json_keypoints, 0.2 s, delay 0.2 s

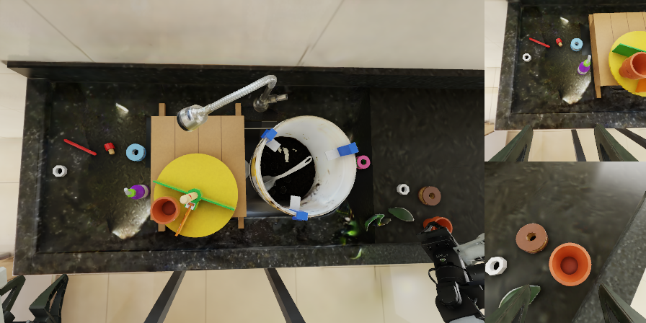R 301 -601 76, 43 -56 -71, -81 -59 -1, 77. L 289 308 262, 57 -1 -82, -2 -100 0, 69. Camera 459 -10 692, 8 -7 -99, -1 -100 6
{"right": {"points": [250.0, -534.0, 161.3, 340.1, -572.7, 76.9, 262.0, -630.1, 75.5]}, "left": {"points": [220.3, 309.3, 360.0, 288.3, 263.4, 261.7, 289.7, 352.3, 261.4]}}

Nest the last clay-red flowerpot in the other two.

{"right": {"points": [251.4, -539.5, 161.2, 340.2, -580.5, 76.4, 261.0, -636.2, 75.7]}, "left": {"points": [220.0, 309.2, 359.8, 287.9, 263.6, 261.5, 289.4, 351.9, 261.2]}}
